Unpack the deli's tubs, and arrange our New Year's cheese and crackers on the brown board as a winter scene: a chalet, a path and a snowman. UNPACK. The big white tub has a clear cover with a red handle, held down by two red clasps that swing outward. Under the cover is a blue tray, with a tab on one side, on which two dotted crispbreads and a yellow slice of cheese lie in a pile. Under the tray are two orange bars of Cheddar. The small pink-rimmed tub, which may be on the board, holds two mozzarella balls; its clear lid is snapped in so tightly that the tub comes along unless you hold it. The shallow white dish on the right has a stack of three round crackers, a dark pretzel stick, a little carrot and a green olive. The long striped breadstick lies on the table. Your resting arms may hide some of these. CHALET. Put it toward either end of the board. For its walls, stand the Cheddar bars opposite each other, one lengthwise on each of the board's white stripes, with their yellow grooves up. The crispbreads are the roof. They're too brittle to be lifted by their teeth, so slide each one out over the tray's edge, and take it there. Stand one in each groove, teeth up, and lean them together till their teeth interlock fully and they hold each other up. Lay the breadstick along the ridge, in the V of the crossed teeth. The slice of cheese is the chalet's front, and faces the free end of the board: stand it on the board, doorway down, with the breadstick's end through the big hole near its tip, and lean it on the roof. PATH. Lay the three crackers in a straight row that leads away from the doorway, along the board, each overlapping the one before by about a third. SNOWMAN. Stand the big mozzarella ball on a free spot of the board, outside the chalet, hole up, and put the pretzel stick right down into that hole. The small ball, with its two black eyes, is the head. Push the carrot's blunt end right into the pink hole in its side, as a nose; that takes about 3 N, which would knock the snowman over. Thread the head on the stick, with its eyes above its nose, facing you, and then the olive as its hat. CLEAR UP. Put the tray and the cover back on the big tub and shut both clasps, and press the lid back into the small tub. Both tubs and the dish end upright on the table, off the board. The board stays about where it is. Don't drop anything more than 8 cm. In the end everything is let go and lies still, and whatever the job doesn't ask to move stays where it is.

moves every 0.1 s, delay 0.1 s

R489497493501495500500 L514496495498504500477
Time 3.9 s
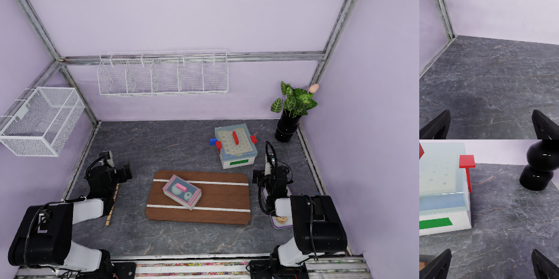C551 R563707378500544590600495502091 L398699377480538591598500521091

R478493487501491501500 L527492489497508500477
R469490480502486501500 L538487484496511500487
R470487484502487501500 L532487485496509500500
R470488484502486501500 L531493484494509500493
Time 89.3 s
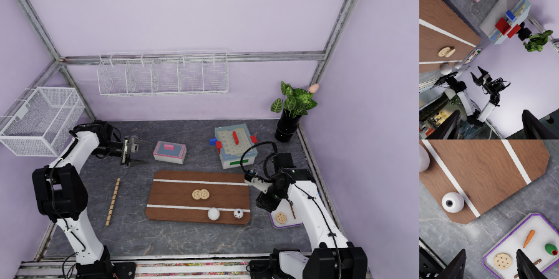C551 R552698333477596515561502579057 L445671369594534504521433571069

R533506485498506495500
R535509484497506495500
R541512482497509495500
R532509485497506495500
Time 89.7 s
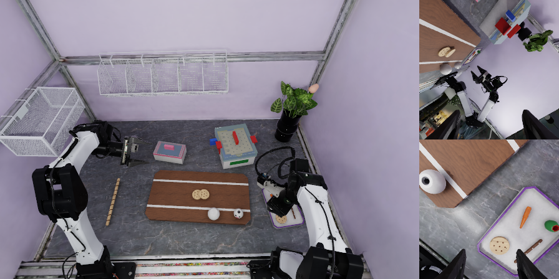C551 R563701330480597515570503572057 L445671369594534504521433571069

R524512487498503495500
R520514491499502496500
R520516492499502496500
R518512495499502496500
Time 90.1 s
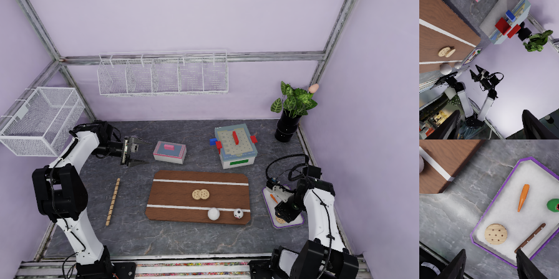C551 R569705326482597514574504567057 L445671369594534504521433571069

R512511498500500496500
R508511499500499496500
R506511498499499496500
R506510498499500497500
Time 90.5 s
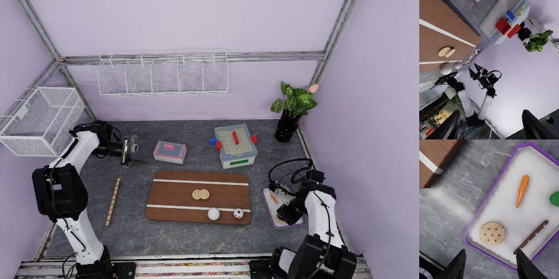C551 R572709326483598514575504566057 L445671369594534504521433571069

R506509499500500497500
R506509498500500497500
R505509498499500497500
R505506498499500497500
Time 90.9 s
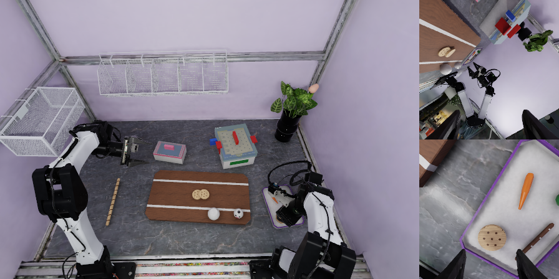C551 R573712326483598514575503566057 L445671369594534504521433571069

R505503498
R505500498499500497500
R505500498
R504500497
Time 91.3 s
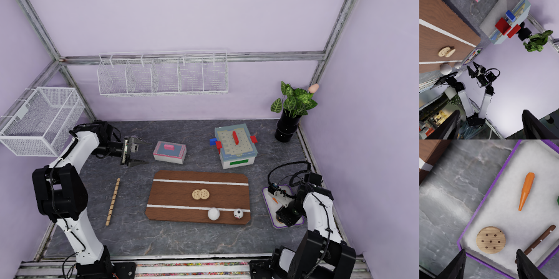C551 R573714326484598514575503566057 L445671369594534504521433571069

R504500497
R503499498
R502499498
hold
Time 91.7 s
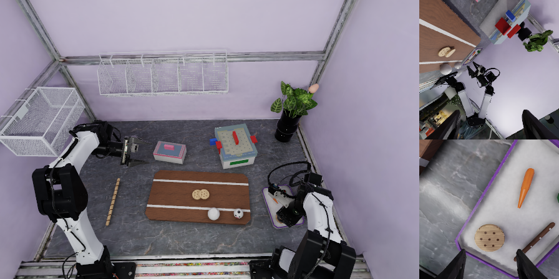C551 R574714325486598514575502566057 L445671369594534504521433571069

hold
hold
hold
hold
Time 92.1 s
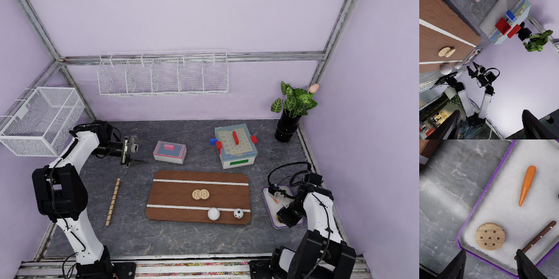C551 R574714325486598513575502566057 L445671369594534504521433571069

hold
R500499502
R500499502
R500505501
R499509500
R499513500
R498515499
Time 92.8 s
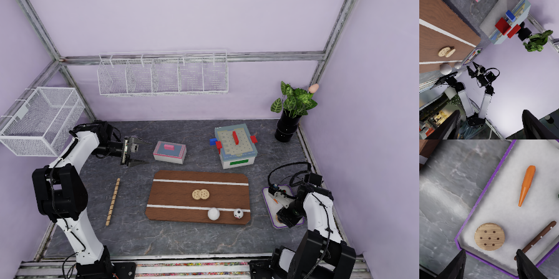C551 R574715325486598513575502566057 L445671369594534504521433571069

R499515500
R499514500
R499515500
R499515500
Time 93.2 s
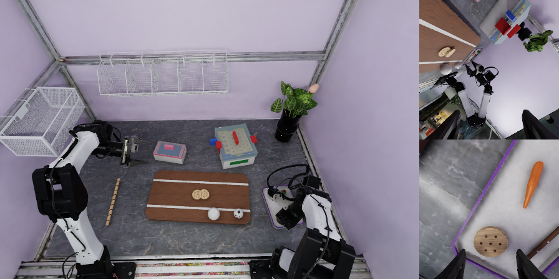C551 R574718325486598513575502566057 L445671369594534504521433571069

R499513500
R499509500
R499506500
R499506500
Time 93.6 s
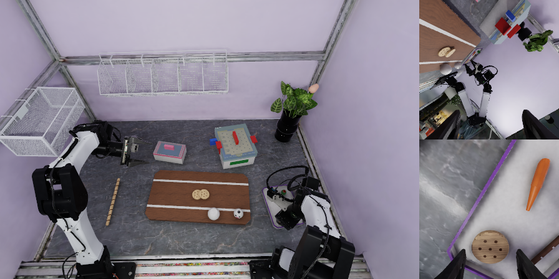C551 R574720325486598514575501566057 L445671369594534504521433571069

R498506499
R498506498
R498505498
R498503499
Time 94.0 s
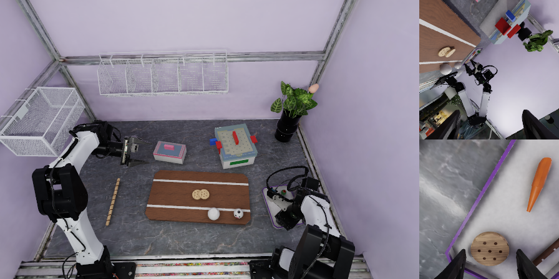C551 R574721325486598513575501566057 L445671369594534504521433571069

hold
hold
hold
hold
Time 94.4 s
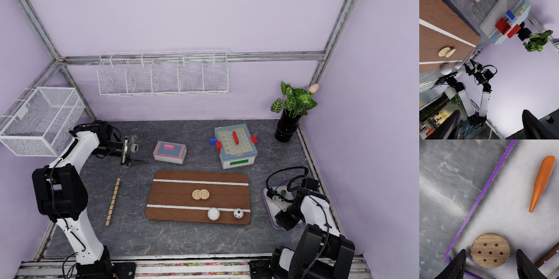C551 R574721325486598513575501566057 L445671369594534504521433571069

R499500500500500501460
R499500500500500501460
R499500500500500501460
R499500500500500501460
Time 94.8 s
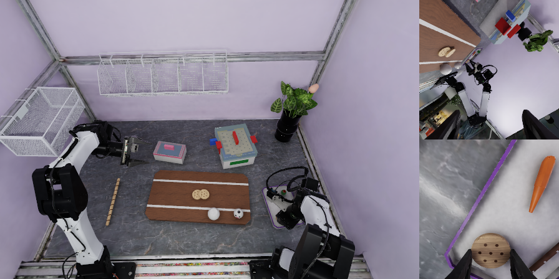C551 R574721325486598513575501566043 L445671369594534504521433571069

R499500500500500501460
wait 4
R497483500
R496465500
R481455506502494501490
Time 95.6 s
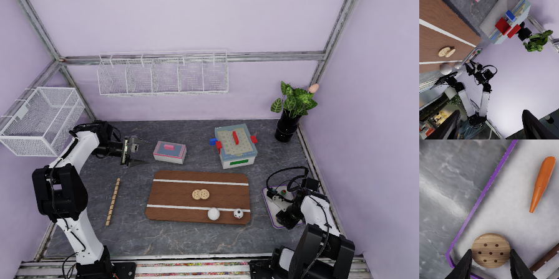C551 R573720324485598512575503566043 L445671369594534504521433571069

R468451513505489501490
R456463512503487502490
R457473508501489503490
R460477509501491502490
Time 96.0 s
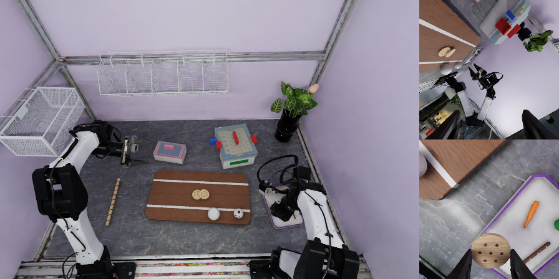C551 R563708328481597514564502577043 L445671369594534504521433571069

R473481509502495501490
R473483513503495501490
R470485515503493501490
R462484517504490502490
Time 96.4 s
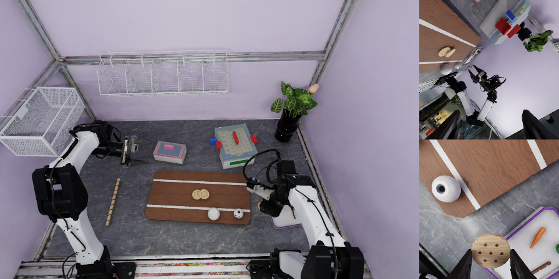C551 R552704330477597511555503583043 L445671369594534504521433571069

R471485516505493501490
R471486518506494502490
R467486521506493503490
R459486524506489503490
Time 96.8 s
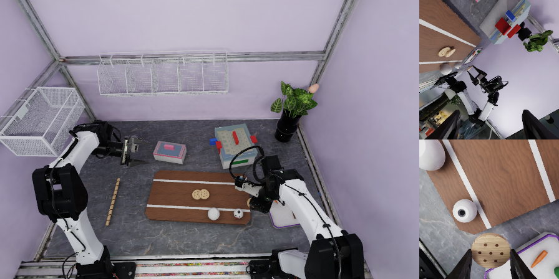C551 R542702332474596508545505589043 L445671369594534504521433571069

R467486522507492503490
R467487522507492504490
R465488522507491504490
R457488525507488505490
